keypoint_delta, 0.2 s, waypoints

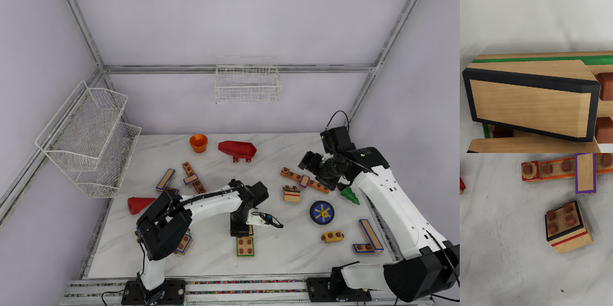R 284 631 444, -13 88 46, 81 36 -47, 87. L 38 823 331, 1 100 1, -1 1 -100, 63. Camera 878, 0 76 65, 100 0 0

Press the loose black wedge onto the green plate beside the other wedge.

R500500500496498502503502498 L505507504498498539496500456
